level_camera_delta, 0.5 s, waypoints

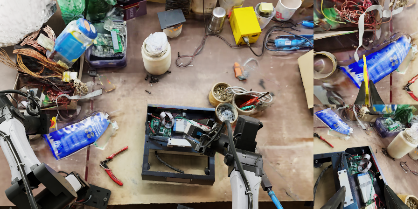R 115 821 232, -67 53 52, 40 -32 86, 58. L -380 886 276, 15 93 33, 99 -16 -2, 4. Camera 1019, 0 93 36, 100 0 0

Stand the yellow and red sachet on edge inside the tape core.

R502495503501501499501 L431509496488490520496
